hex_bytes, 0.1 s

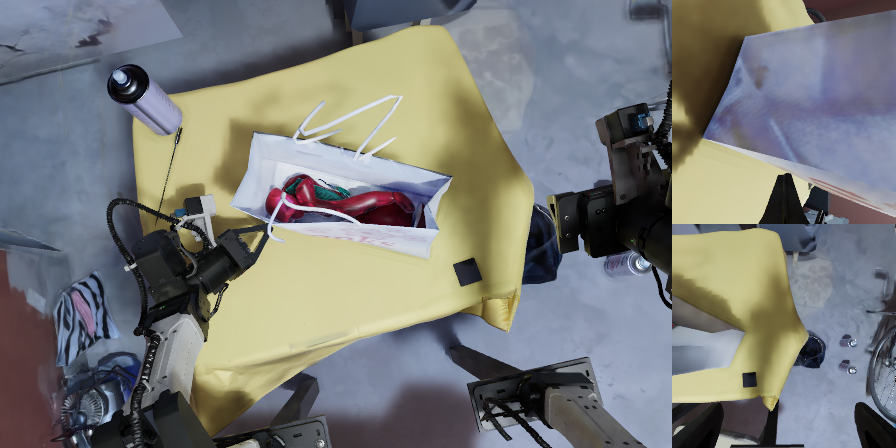R 269 608 127, -9 86 49, 97 -2 23, 94. L -165 854 121, 67 41 62, 43 -89 13, 0. Camera 928, -5 99 15, 100 5 0

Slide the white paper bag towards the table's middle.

80080080080080080000080A802803800800800FFF
